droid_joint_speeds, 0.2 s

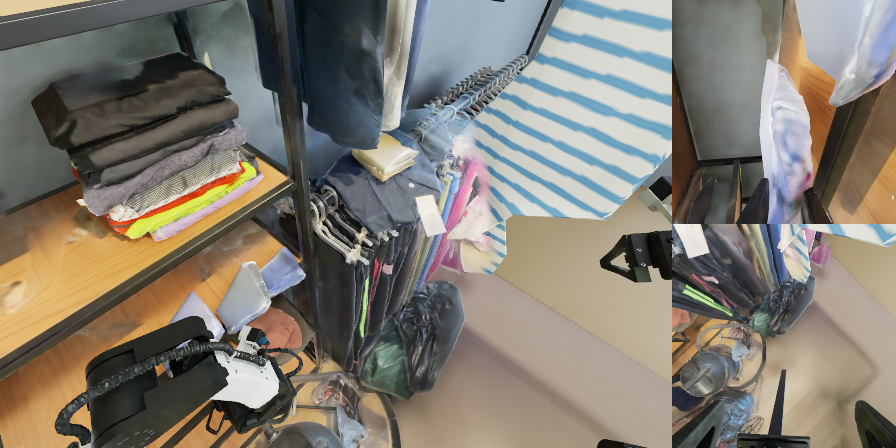R joints -13 76 98 -85 -7 -12, 269 -438 314, 46 3 -89, 3 -100 -1, 94. L joints -58 119 46 -66 -72 -58, 230 332 56, 68 71 -21, -6 -23 -97, 22. Camera -4 51 727, 66 -1 -75, -2 -100 0

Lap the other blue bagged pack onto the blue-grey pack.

[0.00, 0.00, 0.00, 0.00, 0.00, 0.00, 0.00, 0.12, -0.35, -0.09, 0.68, -0.12, 0.73, 1.00]
